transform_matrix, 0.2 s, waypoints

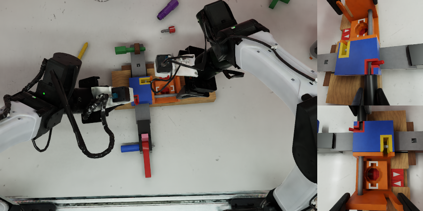R 305 -88 80, -6 52 -85, 100 9 -2, 64. L 271 59 60, 23 -72 -65, -96 -8 -25, 16. Camera 0 0 854, 31 -5 -95, -3 -100 4
right matrix: -0.064 0.996 -0.063 0.305 0.850 0.087 0.520 -0.088 0.524 -0.021 -0.852 0.080; gripper: 0.064
left matrix: -0.132 -0.964 0.231 0.271 -0.689 -0.079 -0.721 0.059 0.713 -0.254 -0.653 0.060; gripper: 0.016

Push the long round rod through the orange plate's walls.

right matrix: -0.067 0.997 -0.037 0.309 0.860 0.076 0.505 -0.091 0.506 0.002 -0.862 0.079; gripper: 0.022
left matrix: -0.343 -0.843 0.413 0.272 -0.703 -0.061 -0.708 0.057 0.623 -0.534 -0.572 0.063; gripper: 0.000
